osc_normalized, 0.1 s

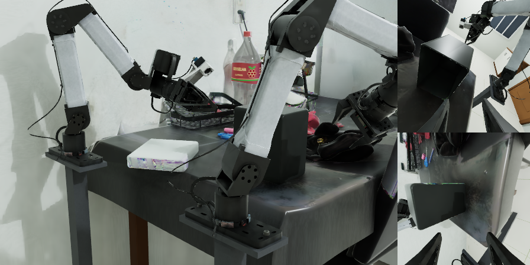R 326 -349 147, 14 71 -69, 2 -70 -72, 65. L 246 15 172, 19 -96 -21, -85 -26 46, 50. Camera -608 -892 401, 65 72 -24, 74 -67 0

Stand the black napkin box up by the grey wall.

[0.000, 0.000, 0.000, 0.000, 0.000, 0.000, -0.37, 0.000, 0.000, 0.000, 0.000, 0.000, 0.000, -0.06]
